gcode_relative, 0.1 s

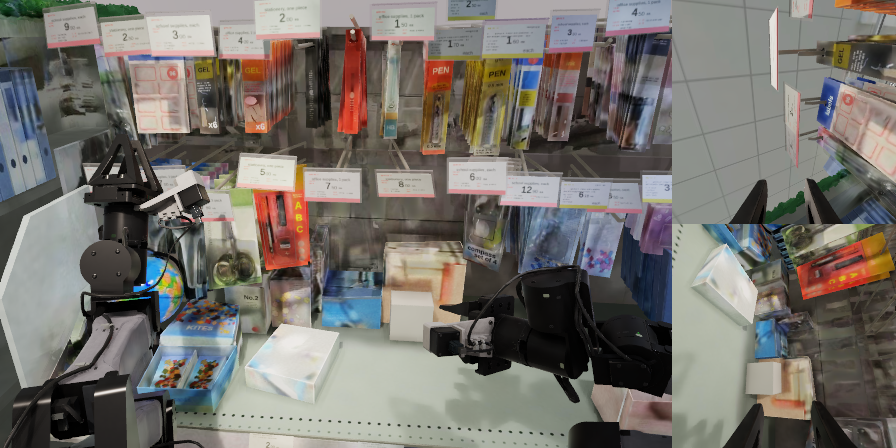R 142 -113 237, 69 68 -26, 35 0 94, 36. L 154 349 486, 48 6 87, 87 -3 -48, 29. Camera -484 -8 642, 92 9 -38, 10 -99 0

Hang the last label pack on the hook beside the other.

T1 G91 G1 X0.0 Y0.0 Z0.0 A0.0 B0.0 C0.0 S36.3
T2 G91 G1 X-3.8 Y-0.3 Z-1.2 A0.1 B-0.2 C0.0 S29.9
